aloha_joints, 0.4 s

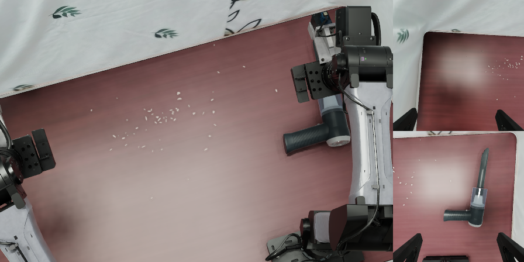R joints -17 80 85 -79 -5 -14, 276 -300 238, 30 1 -95, -3 -100 -2, 95. L joints 14 77 97 -83 7 11, 276 278 311, 47 0 -88, 2 -100 1, 95. Camera -81 57 1312, 29 -9 -95, -28 -96 0
[0.240, 1.339, 1.696, -1.449, 0.116, 0.184, 1.00, -0.294, 1.395, 1.492, -1.373, -0.091, -0.251, 1.00]

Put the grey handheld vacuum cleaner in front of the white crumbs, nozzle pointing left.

[0.240, 1.339, 1.696, -1.449, 0.116, 0.184, 1.00, -0.360, 1.477, 1.375, -1.287, -0.056, -0.287, 1.00]
